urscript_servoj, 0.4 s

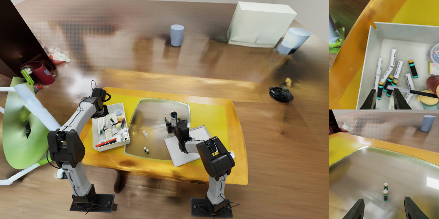R joints 26 113 51 48 1 0, 474 -83 107, 87 41 -26, 43 -90 0, 54. L joints 0 114 101 -56 -22 -23, 463 378 145, 33 38 -87, 49 -85 -18, 25. Camera -54 -48 887, 62 0 -79, 3 -100 2
servoj([0.4469, 1.9775, 0.8888, 0.8306, 0.0088, -0.0003]) # right
rq_move(106) # right
servoj([0.0077, 1.9982, 1.7676, -0.9742, -0.3812, -0.3977]) # left
rq_move(187) # left

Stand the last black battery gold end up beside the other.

servoj([0.4461, 1.9437, 0.8817, 0.8198, 0.0175, -0.0030]) # right
rq_move(189) # left
